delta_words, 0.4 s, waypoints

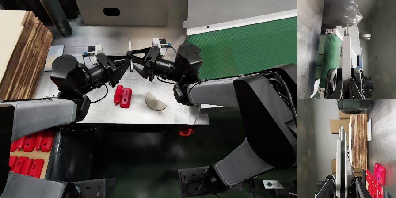R -39 383 334, -94 1 35, 1 100 -2, 38. L -48 380 323, 79 1 61, -1 -100 3, 13. Camera 577, 4 90 43, 100 -5 0

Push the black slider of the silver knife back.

R right 5 away 17 cw 8 close 1 L down 1 tipaway 0 close 13
